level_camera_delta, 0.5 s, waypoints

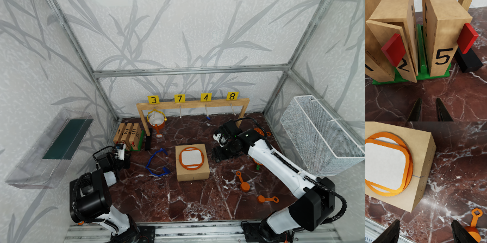R 160 691 354, -29 94 18, 92 22 32, 63. L -362 820 442, 13 52 84, 99 -2 -14, 19. Camera 869, -2 76 65, 100 3 0

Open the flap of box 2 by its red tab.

R499500500500500500501 L500495502502487502501
